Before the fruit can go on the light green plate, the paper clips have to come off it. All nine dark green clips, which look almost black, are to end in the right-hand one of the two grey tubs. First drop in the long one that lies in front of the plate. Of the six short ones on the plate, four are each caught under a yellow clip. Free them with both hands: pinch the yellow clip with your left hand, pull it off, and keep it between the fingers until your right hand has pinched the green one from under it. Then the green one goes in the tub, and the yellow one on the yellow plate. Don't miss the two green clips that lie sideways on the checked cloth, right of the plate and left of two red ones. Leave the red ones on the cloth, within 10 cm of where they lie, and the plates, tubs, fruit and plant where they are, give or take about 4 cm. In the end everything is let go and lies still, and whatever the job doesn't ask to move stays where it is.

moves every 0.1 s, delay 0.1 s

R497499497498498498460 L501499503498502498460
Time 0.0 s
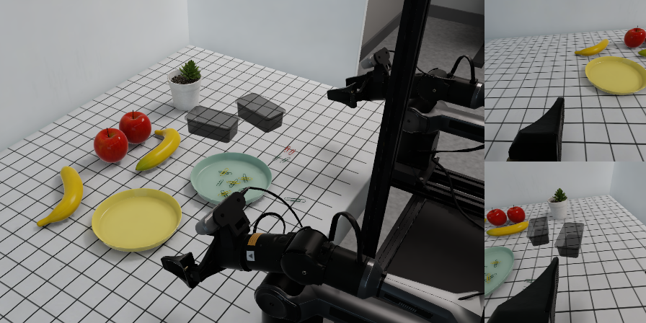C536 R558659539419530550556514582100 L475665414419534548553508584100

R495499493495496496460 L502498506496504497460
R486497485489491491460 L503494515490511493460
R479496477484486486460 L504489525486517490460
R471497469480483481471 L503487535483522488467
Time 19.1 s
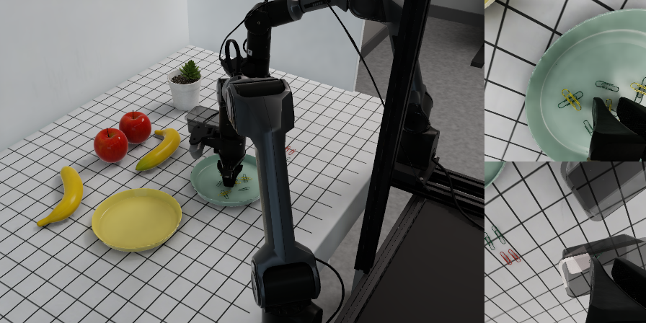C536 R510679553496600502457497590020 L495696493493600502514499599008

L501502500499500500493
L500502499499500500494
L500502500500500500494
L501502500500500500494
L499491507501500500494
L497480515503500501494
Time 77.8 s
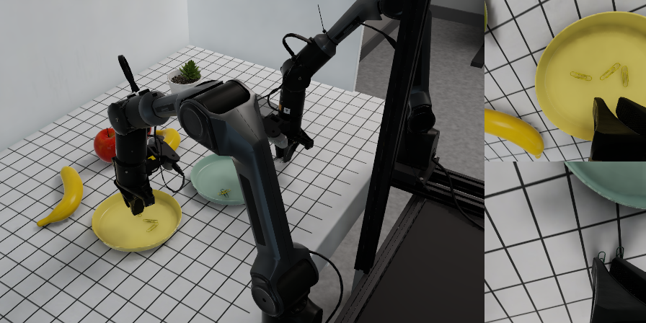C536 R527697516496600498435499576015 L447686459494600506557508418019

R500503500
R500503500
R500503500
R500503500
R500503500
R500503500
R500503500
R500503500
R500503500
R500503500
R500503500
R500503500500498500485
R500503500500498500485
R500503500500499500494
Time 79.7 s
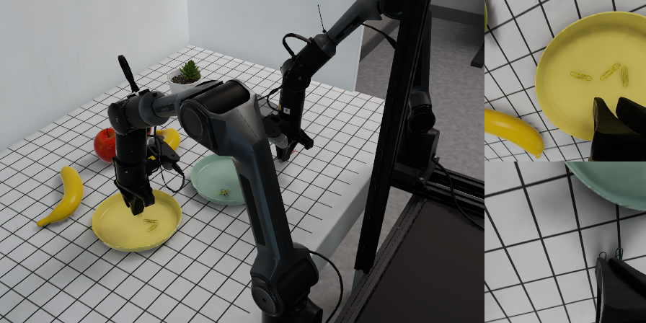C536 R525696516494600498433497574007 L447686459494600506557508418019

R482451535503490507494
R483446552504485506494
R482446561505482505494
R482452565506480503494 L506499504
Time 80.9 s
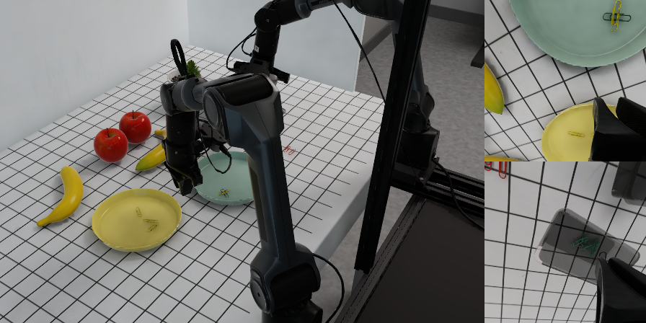C536 R513683560496600503406495533007 L476685476501600506551505414019

R502520499497501497494 L552506526498501495500
R500513499 L534509517498500496500
R500508499498501499494 L521511509498499497500
R500502499 L510508504
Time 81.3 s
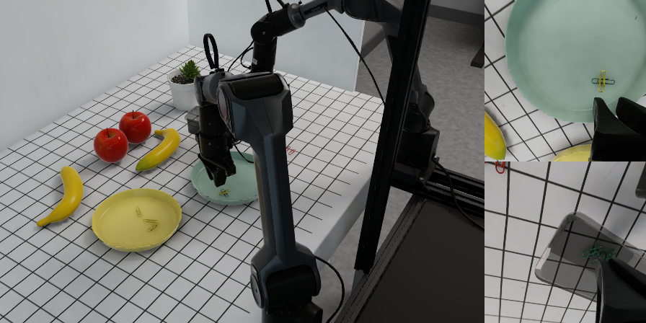C536 R514689560499600501406499533007 L489688483506600504549501413019

L505504502
R499496499 L503501502
R499496499 L503500502
R499496500 L503500502
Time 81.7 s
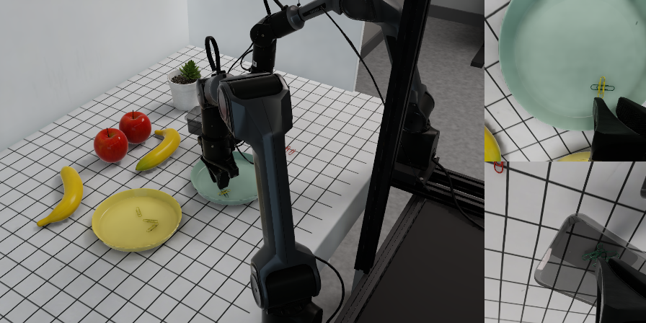C536 R514690560500600501406499534007 L490689483506600504550500413019

R499496501 L503500502
R499496501 L502500501
R499497501
R500498500
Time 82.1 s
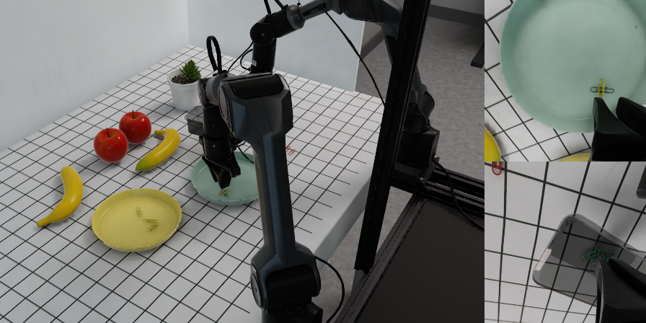C536 R514690560499600501406499534007 L491689483506600504550500414019

hold
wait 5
R500496500501500501514 L501508501
R500492500501500501514 L503516503
R500484499501499502510 L503520503
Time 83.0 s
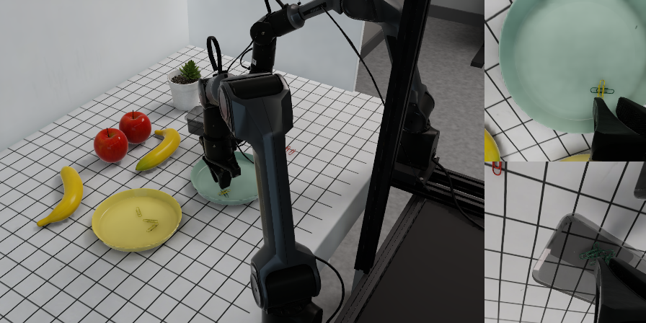C536 R513688560498600501406498534018 L491690484506600504550500414019

R501477498502499502500 L502521501
R498472488501496502500 L501516499
R495470479501494501500 L500511499
R492481475500492499500 L500506499
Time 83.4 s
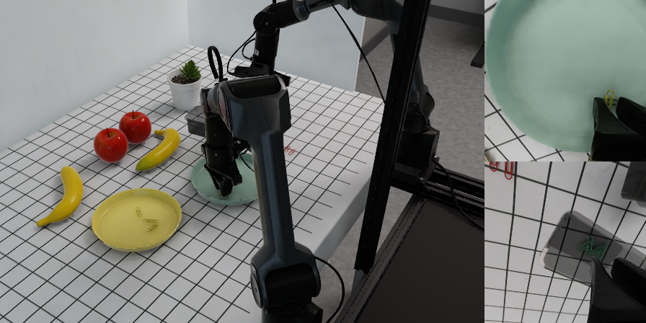C536 R513680558496600502405495532019 L492695484506600504550500414019

R491492473499491497500 L500504498
R495503482499494497500 L500504498
R498508491500496497500 L500504498
R499508497 L500504498
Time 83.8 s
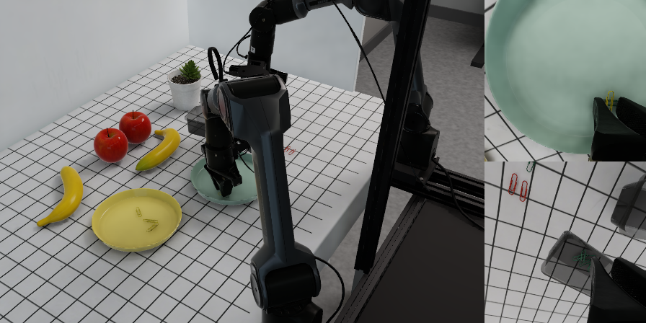C536 R511677551497600501403497525019 L492695484506600504550500414019

R500508499 L500504498
R500507499 L500503498
R500507499 L500503498
R500507499 L500503498
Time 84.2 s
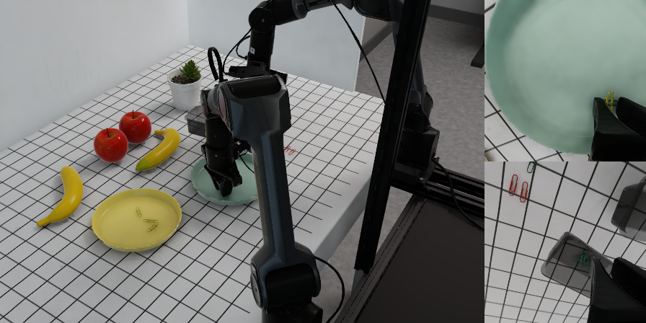C536 R511677551497600501403497525019 L492695484506600504550501414019

R500507499 L500503499
R500505500 L500503499
R500503500 L500503498
L501503499
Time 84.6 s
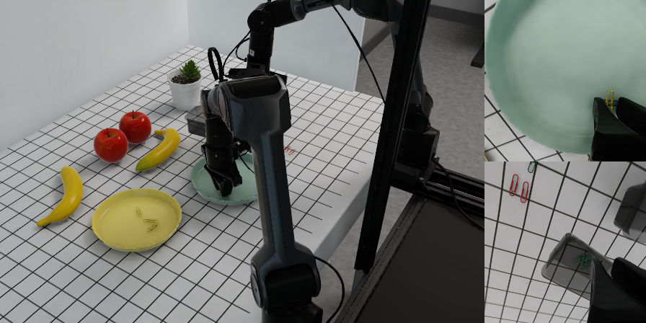C536 R511679551499600501403499524019 L492695484506600504550501414019

L500503499
L500503499
L500503499
L500503498
L500503499499501500481
L500503499499501500481
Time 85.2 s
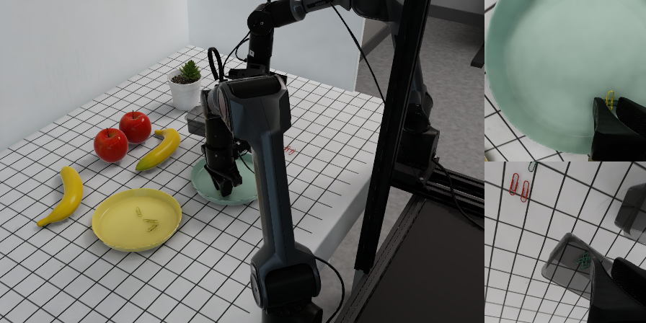C536 R511679551499600501403499524019 L492695484506600504550501414008

L500503499499501500493
L500503499499501500494
L500503499499501500494
L500502499499501500494
L498493508501500501494
L495483517502500501494
L493467517505500502494
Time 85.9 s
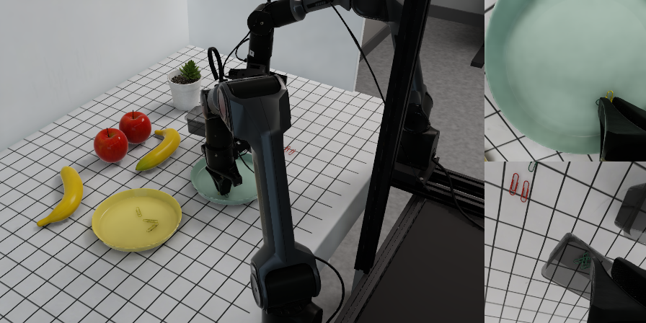C536 R511679551499600501403499524019 L491695486506600504550500414007

L492452513507500504494
R498501493500498500500 L470450493506498506494
R496502486500496501500 L448453478505496508494
R490504466501490501500 L429467465503494508494
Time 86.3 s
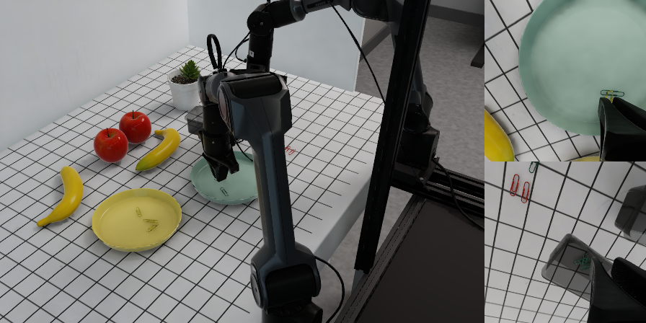C536 R511679549499600501402499522019 L485686487503599510552507415007

R485504451503486502500 L421479456500494507494
R479503437504481503500 L421488453499495506494
R477503430504480503500 L422492454499496506494
R475503428504479503500 L432497452499496505494
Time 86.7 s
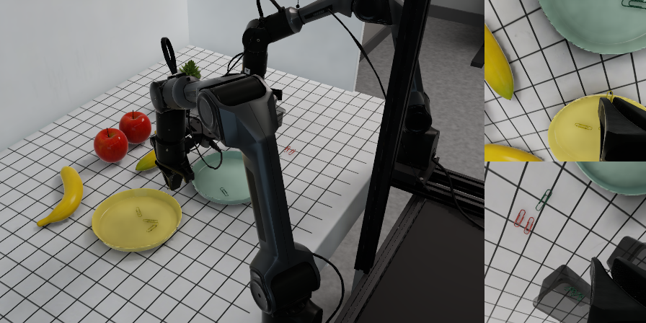C536 R506682529499600504400499501019 L459685471497600507559508419007

R475505427504479503500 L441502451499497504494
R474507427504478503500 L459502461499498503494
R474507427504478503500 L473500472499499502494
R475508432504480502500 L486495486
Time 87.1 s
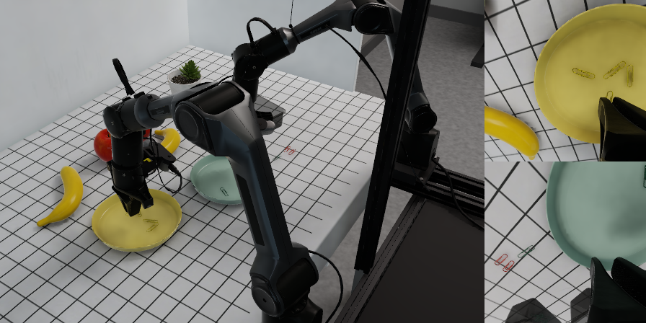C536 R498685504496600507404498474019 L444689457496600505562506422007

R477508437504482501500 L492491495
R484508455503487500500 L495490499
R490507471503492499500 L495489500
R495503487502496499500 L495489500
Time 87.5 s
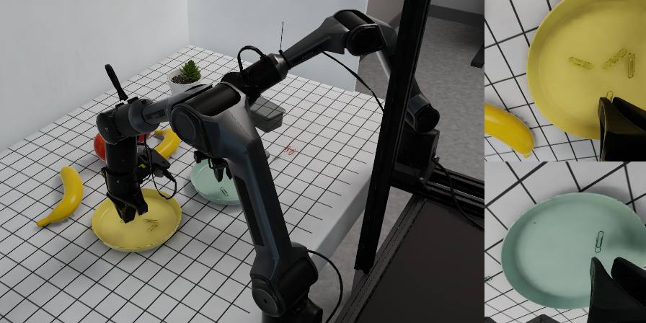C536 R491689485493599509410498456019 L443689456496600504562506422007

R497499497 L495489500
R499497501 L496489500
R499497501 L496490501
R498497501 L497492502
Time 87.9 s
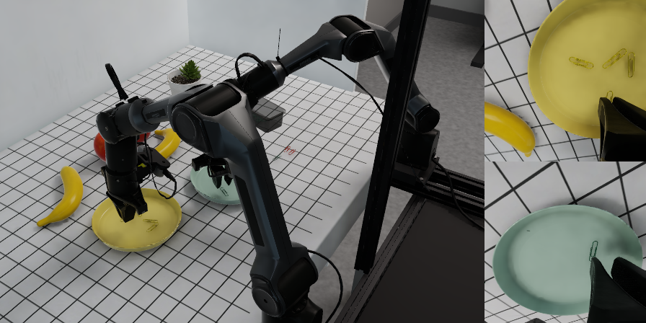C536 R491690484494599511411499455019 L443688456495600505562507422007

R499497501 L498495501
R499498501 L499498500
hold
hold
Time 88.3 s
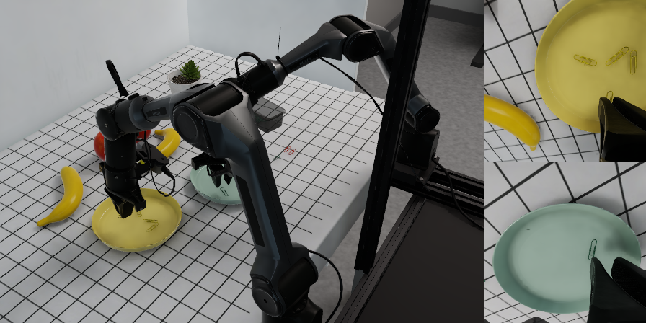C536 R491689484494599511410499455019 L442687456494600506561508422007

hold
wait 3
R501507500
R503515501500501500500
R502520501
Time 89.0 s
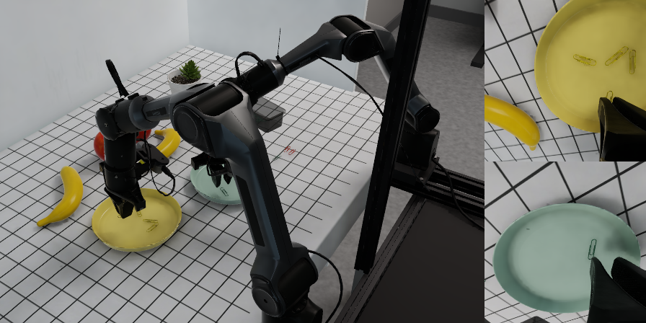C536 R491690485494599511411500455019 L442687456494600506561508422007

R502523500
R500518500
R500513500
R500507499
